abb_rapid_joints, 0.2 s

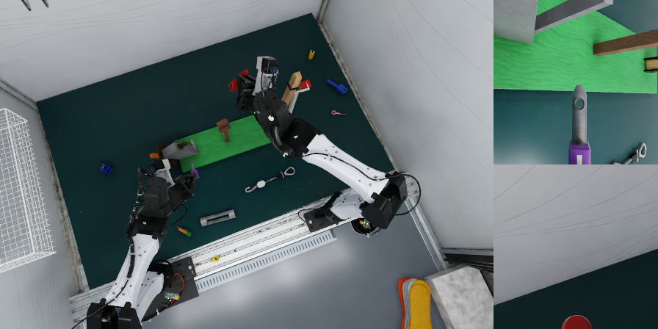R joints 32 81 73 -8 24 35, 415 -123 342, 96 12 -24, 0 -89 -45, 16. L joints -27 66 30 -4 20 -50, 261 105 114, 49 -64 -59, 0 -68 73, 10. Camera 9 12 1093, 23 -8 -97, -34 -94 0
T_ROB_R: MoveAbsJ [31.9,81.0,73.3,-8.0,24.0,34.6], vmax, fine, tool0;
T_ROB_R: g_MoveTo 15.7;
T_ROB_L: MoveAbsJ [-27.3,65.5,29.8,-3.9,20.3,-49.7], vmax, fine, tool0;
T_ROB_L: g_MoveTo 10.1;

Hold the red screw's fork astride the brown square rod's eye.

T_ROB_R: MoveAbsJ [35.2,84.1,70.2,3.8,26.4,40.5], vmax, fine, tool0;
T_ROB_R: g_MoveTo 0.0;
T_ROB_L: g_MoveTo 0.0;
